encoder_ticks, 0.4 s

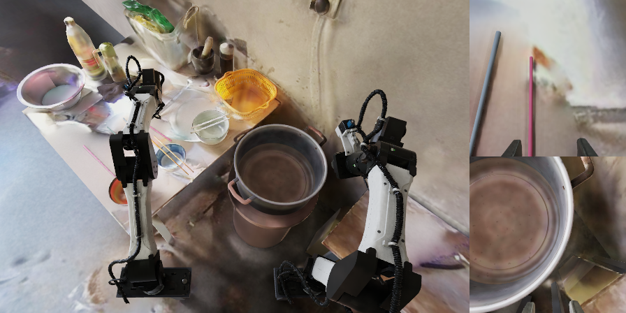R joints -23 73 72 -63 -16 -31, 288 -299 219, 49 10 -87, 20 -98 0, 24. L joints 5 147 133 -49 -21 -45, 593 340 69, 40 39 -83, 80 -59 11, 39. Camera -90 10 877, 52 -1 -86, 0 -100 2
1790,2883,2862,1333,1866,1701,24,2101,3718,3566,1491,1809,1534,39

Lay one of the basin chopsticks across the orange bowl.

1790,2883,2862,1333,1866,1701,25,2109,3735,3590,1489,1795,1550,39
